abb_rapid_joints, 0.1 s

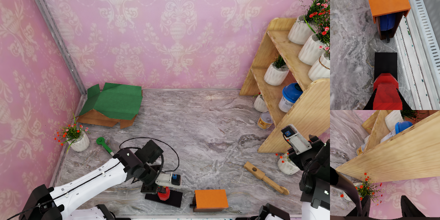R joints -29 33 53 -44 -5 -61, 212 -403 305, 83 -38 -42, 12 -60 79, 46. L joints -46 70 49 -51 27 51, 116 75 118, -15 -51 -84, -98 22 4, 22. Camera -117 69 891, 62 0 -78, 0 -100 0
T_ROB_R: MoveAbsJ [-29.3,33.3,53.4,-44.1,-4.7,-60.9], vmax, fine, tool0;
T_ROB_R: g_MoveTo 45.8;
T_ROB_L: MoveAbsJ [-46.1,69.9,48.6,-51.0,26.9,51.2], vmax, fine, tool0;
T_ROB_L: g_MoveTo 21.9;

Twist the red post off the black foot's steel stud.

T_ROB_R: g_MoveTo 45.4;
T_ROB_L: MoveAbsJ [-45.6,70.3,46.4,-43.0,26.4,50.2], vmax, fine, tool0;
T_ROB_L: g_MoveTo 8.7;
